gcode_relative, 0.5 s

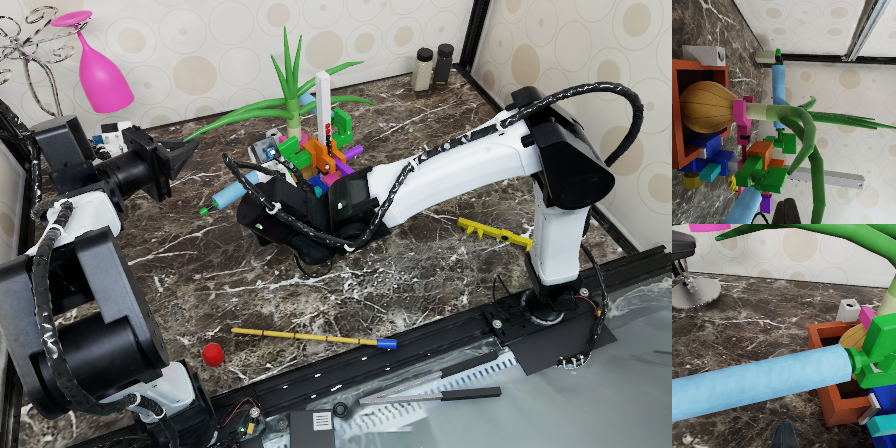R 261 106 192, 91 17 -38, 19 -98 0, 0. L 356 198 248, 49 -85 -17, 9 -15 98, 0. Camera -237 166 730, 59 -21 -78, -34 -94 0

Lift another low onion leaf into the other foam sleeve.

T1 G91 G1 X11.6 Y7.2 Z-0.8 A0.1 B0.0 C0.1 S0.0
